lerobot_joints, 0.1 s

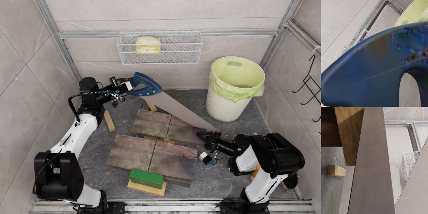R joints 6 100 12 88 -55 -90, 293 -136 149, 48 88 0, 1 -1 100, 19. L joints -1 85 66 24 56 46, 414 154 390, 53 -85 5, -52 -37 -77, 27. Camera -134 34 876, 64 1 -77, 0 -100 -2
{"right_j1.pos": 6.1, "right_j2.pos": 100.1, "right_j3.pos": 11.8, "right_j4.pos": 88.5, "right_j5.pos": -55.1, "right_j6.pos": -89.7, "right_grip.pos": 20, "left_j1.pos": -1.0, "left_j2.pos": 85.0, "left_j3.pos": 65.8, "left_j4.pos": 24.4, "left_j5.pos": 56.3, "left_j6.pos": 45.9, "left_grip.pos": 29}

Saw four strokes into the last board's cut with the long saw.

{"right_j1.pos": 6.1, "right_j2.pos": 100.1, "right_j3.pos": 11.8, "right_j4.pos": 88.5, "right_j5.pos": -55.1, "right_j6.pos": -89.7, "right_grip.pos": 0, "left_j1.pos": 0.7, "left_j2.pos": 85.5, "left_j3.pos": 67.8, "left_j4.pos": 20.5, "left_j5.pos": 59.5, "left_j6.pos": 46.0, "left_grip.pos": 0}
